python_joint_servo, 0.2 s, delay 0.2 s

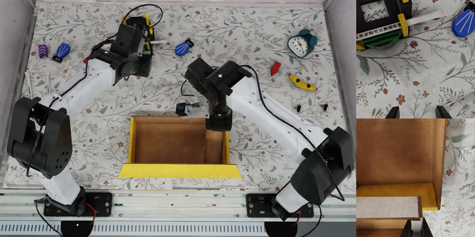R joints 41 102 87 -80 1 -43, 229 -109 125, -4 -9 -99, 99 -10 -3, 8. L joints -23 109 78 -28 -1 -10, 438 124 92, 50 -18 -84, -23 -97 7, 36. Camera -6 11 867, 31 -1 -95, 1 -100 1
right.servo_j([0.716, 1.776, 1.510, -1.403, 0.026, -0.750])
right.gripper.move(0.008)
left.servo_j([-0.399, 1.910, 1.368, -0.482, -0.023, -0.180])
left.gripper.move(0.036)

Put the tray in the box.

right.servo_j([0.727, 1.749, 1.430, -1.283, 0.044, -0.824])
right.gripper.move(0.001)
left.servo_j([-0.400, 1.917, 1.367, -0.482, -0.024, -0.181])
